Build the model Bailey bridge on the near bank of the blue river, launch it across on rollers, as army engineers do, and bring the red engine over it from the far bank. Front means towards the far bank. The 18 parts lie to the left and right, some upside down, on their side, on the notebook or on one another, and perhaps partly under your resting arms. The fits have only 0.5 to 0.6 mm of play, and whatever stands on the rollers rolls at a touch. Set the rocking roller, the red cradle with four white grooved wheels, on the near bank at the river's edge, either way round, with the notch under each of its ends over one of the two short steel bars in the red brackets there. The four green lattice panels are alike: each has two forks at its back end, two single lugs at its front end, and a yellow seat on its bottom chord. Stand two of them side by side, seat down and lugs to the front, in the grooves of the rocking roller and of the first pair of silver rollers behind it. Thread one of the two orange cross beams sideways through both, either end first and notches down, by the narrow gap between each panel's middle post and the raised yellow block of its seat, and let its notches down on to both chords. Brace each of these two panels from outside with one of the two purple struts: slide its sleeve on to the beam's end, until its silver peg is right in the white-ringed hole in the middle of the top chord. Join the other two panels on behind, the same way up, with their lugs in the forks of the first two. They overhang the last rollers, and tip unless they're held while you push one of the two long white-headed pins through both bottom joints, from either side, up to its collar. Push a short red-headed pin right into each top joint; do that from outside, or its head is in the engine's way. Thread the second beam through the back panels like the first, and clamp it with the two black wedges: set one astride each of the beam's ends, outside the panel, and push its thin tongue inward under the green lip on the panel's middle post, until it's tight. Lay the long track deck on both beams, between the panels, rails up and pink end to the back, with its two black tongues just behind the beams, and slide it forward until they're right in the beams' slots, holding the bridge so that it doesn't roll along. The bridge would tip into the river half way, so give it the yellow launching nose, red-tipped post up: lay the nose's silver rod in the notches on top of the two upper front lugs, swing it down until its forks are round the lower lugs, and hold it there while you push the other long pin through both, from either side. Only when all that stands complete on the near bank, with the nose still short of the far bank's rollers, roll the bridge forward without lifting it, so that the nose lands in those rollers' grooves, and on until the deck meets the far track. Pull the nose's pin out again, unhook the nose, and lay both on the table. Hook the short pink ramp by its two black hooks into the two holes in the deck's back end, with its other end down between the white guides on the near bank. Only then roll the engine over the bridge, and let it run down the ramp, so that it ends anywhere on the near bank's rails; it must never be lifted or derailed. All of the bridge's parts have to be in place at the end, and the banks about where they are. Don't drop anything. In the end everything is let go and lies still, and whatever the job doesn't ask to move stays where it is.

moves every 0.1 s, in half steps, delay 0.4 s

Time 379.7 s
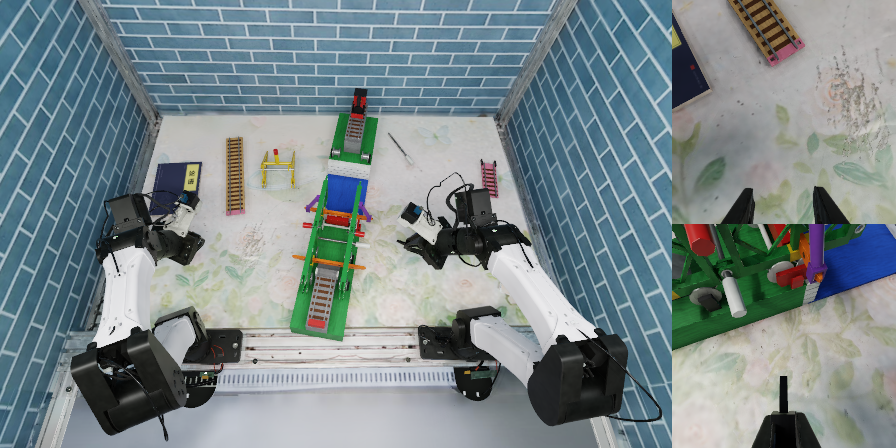C560 R546692343442575531547501588013 L421696349518582554592505461038

R451498466501472510490 L415512521512444505500
R454496481502478509490 L409512524512440505500
R458496494502486509490 L409508526515440505500
R459494504502490509490 L409504526517438507500
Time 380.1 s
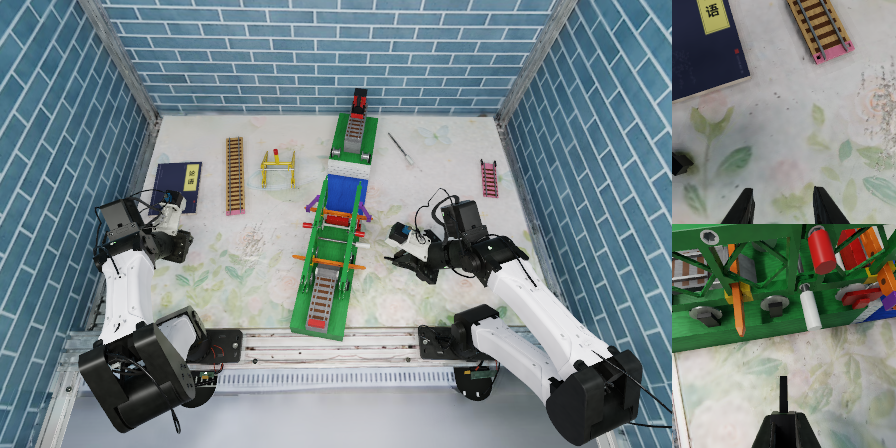C560 R539691333436573522531499595013 L413698351507581559598506480038

R467494508501496507490 L410504525519438507500
R473496508502498506490 L410502525521438508500
R479494510502498506490 L428496521518452508500
R485492510505498506490 L433492521518454508500
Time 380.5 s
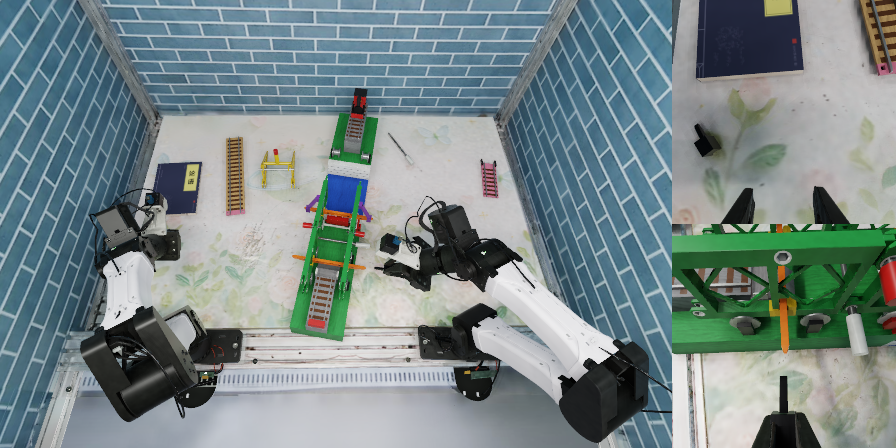C560 R533691328432572514520499598013 L403702352493579561600505505038

R489494512504500505490 L438490520519454510500
R488494511504498505490 L444496517518456508500
R488494511504498505490 L450498512515460508500
R488494511504498505490 L455494513515464508500
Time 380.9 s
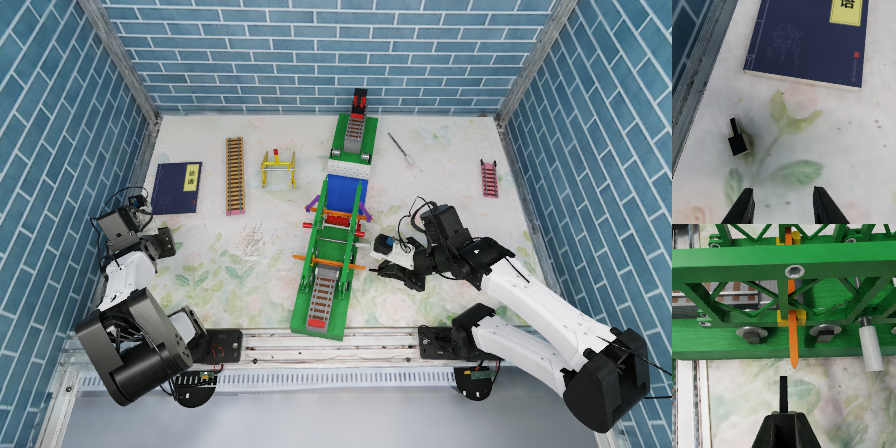C560 R530692328432572512519502598013 L395705354479576562596504528038

R491492508504498505490 L461494513514466507500
R494492505 L464496513514468507500
R494494502 L471500509511472506500
R496496501 L476500505508474506500
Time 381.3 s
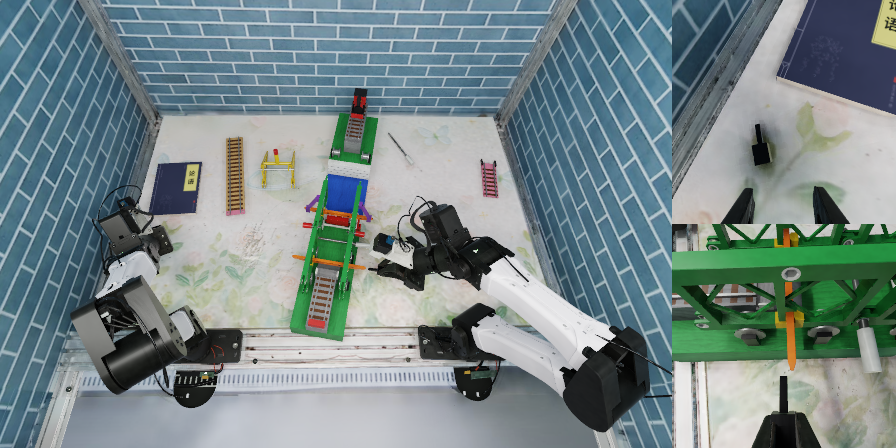C560 R530692328432572512519502598013 L389708355469573561590502544038

R496496498 L478496506507478508500
R497496497 L478490506507482508500
R497496497 L480490504507486508500
R499498498 L481490503504488507500
